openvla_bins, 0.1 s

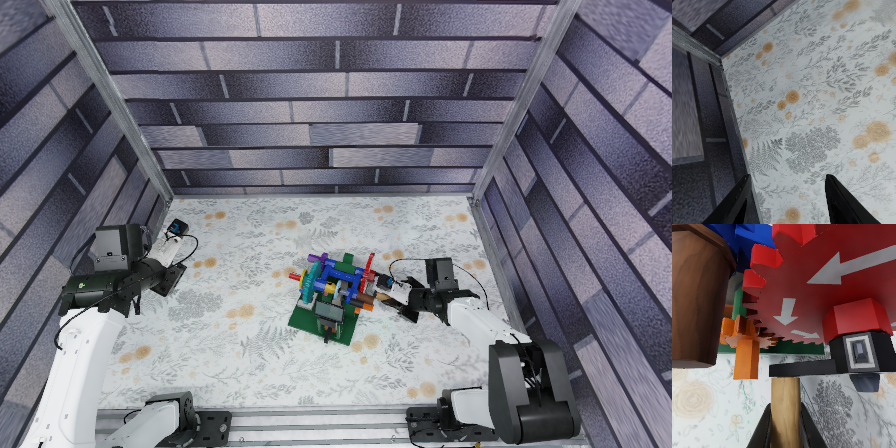R 140 203 881, -64 15 76, 33 -83 44, 18. L -379 92 738, -8 -5 100, 85 51 10, 56. Camera 903, 0 -63 -78

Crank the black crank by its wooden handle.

129 126 132 131 127 128 1 128 128 128 128 128 128 149
